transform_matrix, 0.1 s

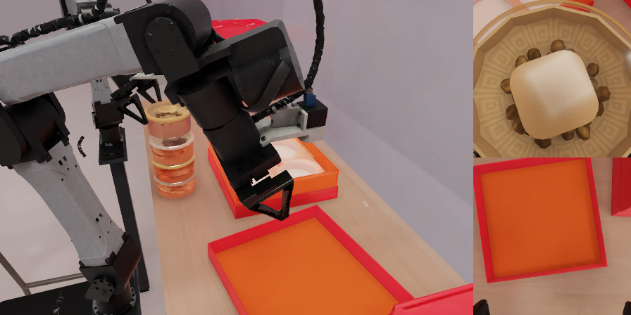R 247 -397 295, 46 0 -89, -1 -100 -1, 93. L 127 59 227, 47 -27 -84, -51 -86 -1, 87. Camera 92 -737 586, 26 80 -54, 95 -30 1
right matrix: 0.889 -0.007 0.458 0.247 -0.009 -1.000 0.002 -0.397 0.458 -0.006 -0.889 0.295; gripper: 0.093
left matrix: 0.725 -0.506 0.466 0.127 -0.429 -0.862 -0.268 0.059 0.538 -0.006 -0.843 0.227; gripper: 0.087

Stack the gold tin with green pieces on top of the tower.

right matrix: 0.889 -0.006 0.458 0.248 -0.009 -1.000 0.003 -0.397 0.458 -0.006 -0.889 0.294
left matrix: 0.726 -0.506 0.466 0.127 -0.429 -0.862 -0.269 0.059 0.538 -0.004 -0.843 0.217; gripper: 0.061
